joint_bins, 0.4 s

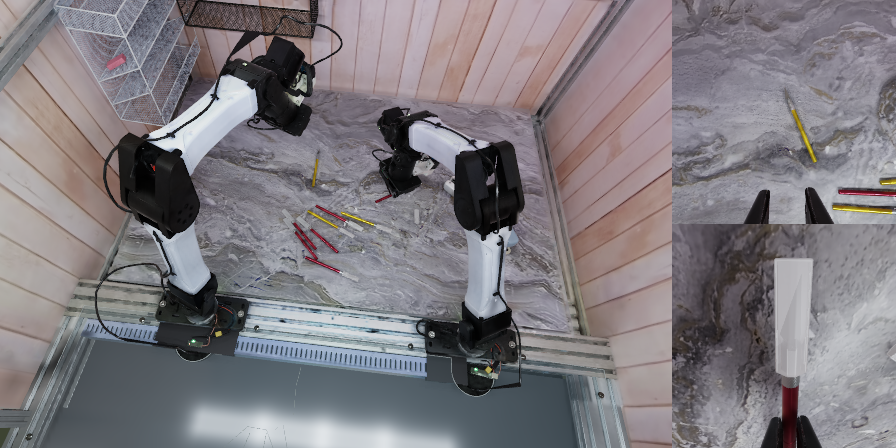R joints 28 123 95 -63 0 84, 359 -119 34, -2 -1 -100, -84 -55 2, 7. L joints -22 102 96 -56 0 0, 406 141 201, 45 -18 -88, -38 -93 -1, 21. Camera -192 -1 850, 47 3 -88, 11 -99 2

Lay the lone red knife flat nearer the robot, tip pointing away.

124 86 69 144 128 76 0 128 128 128 128 128 128 59
